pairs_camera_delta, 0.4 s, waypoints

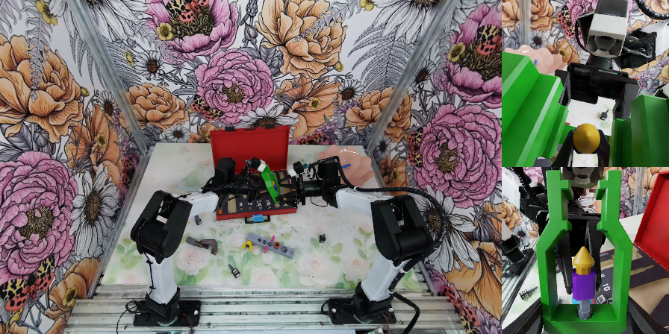R 102 86 856, -98 9 16, 8 -59 80, 76. L 74 75 846, 98 6 16, 11 51 -85, 21. Camera 881, 1 -65 -76

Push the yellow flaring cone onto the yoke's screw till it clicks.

R: position x=+0 y=+0 z=+0 grip=-42 | L: position x=+2 y=+3 z=+3 rotation rx=-1.0 ry=+0.1 rz=+0.3 grip=-21
